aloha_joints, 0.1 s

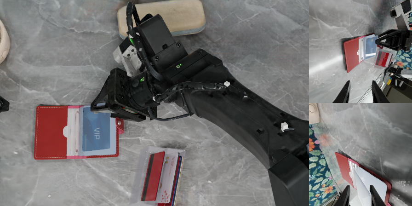R joints 32 139 107 -29 -40 47, 415 80 34, -4 74 -67, -9 -67 -74, 32. L joints 10 126 103 -78 46 16, 400 250 107, -2 -73 -68, -2 -68 73, 35. Camera 156 1 752, 34 -2 -94, -6 -100 0
[0.166, 2.191, 1.794, -1.366, 0.806, 0.275, 0.36, 0.565, 2.419, 1.875, -0.509, -0.702, 0.819, 0.34]

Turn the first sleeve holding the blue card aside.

[0.165, 2.187, 1.782, -1.364, 0.789, 0.266, 0.37, 0.587, 2.416, 1.946, -0.500, -0.700, 0.832, 0.33]
